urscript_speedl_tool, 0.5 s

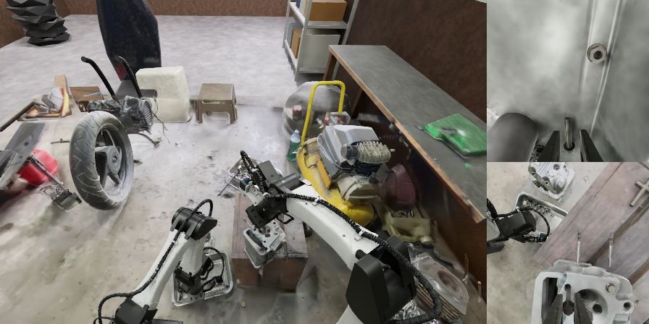R 45 647 384, -30 93 20, 78 11 62, 10. L -187 1091 291, -2 100 6, 32 6 -95, 18. Camera 1118, 1 71 70, 100 -1 0

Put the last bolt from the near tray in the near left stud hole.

speedl(in_tool([0.000, 0.001, 0.001, 0.01, 0.00, 0.01]), a=5) # right
rq_move(241) # right
speedl(in_tool([0.002, -0.001, 0.005, 0.00, 0.00, 0.00]), a=5) # left
rq_move(209) # left
